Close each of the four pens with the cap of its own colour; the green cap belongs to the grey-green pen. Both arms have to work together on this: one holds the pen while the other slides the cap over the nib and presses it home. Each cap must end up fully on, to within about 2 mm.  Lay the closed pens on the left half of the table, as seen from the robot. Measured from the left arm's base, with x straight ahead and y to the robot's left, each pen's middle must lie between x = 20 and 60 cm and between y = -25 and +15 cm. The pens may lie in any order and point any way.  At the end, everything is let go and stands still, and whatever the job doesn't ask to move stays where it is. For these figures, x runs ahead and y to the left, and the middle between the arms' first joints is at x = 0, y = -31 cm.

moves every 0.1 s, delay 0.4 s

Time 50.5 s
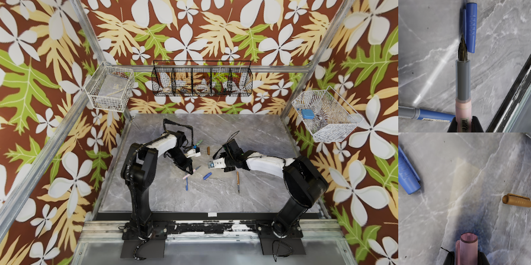C551 R532712364464584540481451585016 L495707345547582467554444438010

R505478512515492504490 L532497516507499500490
R501477510514493504490 L526499516507499499490
R499478508512494504490 L523498516507499499490
R499479507511495505490 L522497516507500498490
R499480506510496505490 L522496516507500498490
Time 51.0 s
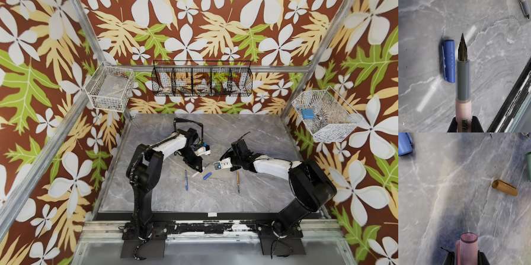C551 R537710367460579546473441576016 L505705347545584471556448436010

R500481506509496504490 L522496515507500497490
R499480506509497504490 L521497514507500497490
R499480506509497504490 L521497513507501497490
R499481505508498504490 L519497514507501497490
R499482505507498504490 L517496514507501497490
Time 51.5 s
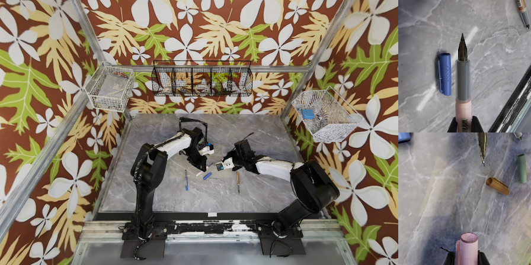C551 R538709368457576549470437572016 L509705348543585472558449436010

R499482505507498504490 L514496513507500497490
R499482505506499504490 L513496513507501497490
R498484504506499504490 L513496512506501496490
R498490503504499502490 L513496512506501496490
R499497501 L512497510506501496490
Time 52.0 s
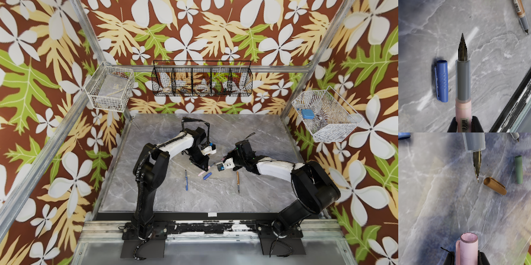C551 R538708368456574551469435569016 L511705348543586472559450436010

L508498507504500497490
L504499504
L502499503
hold
hold
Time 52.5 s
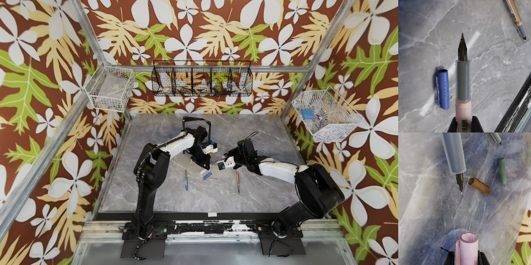C551 R537704369453570554471430565016 L514705351545586476557451434010

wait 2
R497501499
R494502498499499500490
R492502497499498500490
R491502497
R490502497
R489502497499497500490
R489502499
R491503500
